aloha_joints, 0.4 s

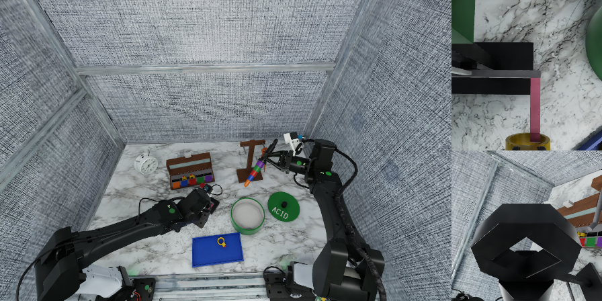R joints -13 80 65 -13 -74 36, 359 -222 318, 46 88 -14, 35 -32 -88, 20. L joints -53 88 60 -33 -12 -18, 245 26 115, 45 -26 -86, -53 -84 -2, 12. Camera -61 -66 846, 66 -1 -76, -3 -100 -1
[-0.929, 1.533, 1.043, -0.577, -0.204, -0.320, 0.13, -0.235, 1.394, 1.134, -0.235, -1.297, 0.622, 0.21]

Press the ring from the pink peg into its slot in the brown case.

[-0.922, 1.377, 1.047, -0.439, 0.105, -0.415, 0.00, -0.235, 1.394, 1.134, -0.235, -1.297, 0.622, 0.00]
